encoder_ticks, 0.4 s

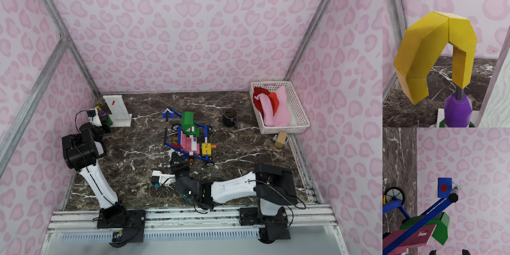R joints 83 96 45 41 63 -82, 197 71 213, 94 34 -8, 8 3 100, 21. L joints 25 121 49 61 21 0, 493 470 90, 98 7 -19, 9 -99 6, 38. Camera -178 11 986, 55 -1 -83, -2 -100 0
2987,3140,2564,2515,2764,1117,21,2333,3424,2607,2742,2282,2050,38

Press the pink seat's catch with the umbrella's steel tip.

2987,3140,2564,2515,2764,1117,20,2362,3448,2634,2764,2416,2073,38
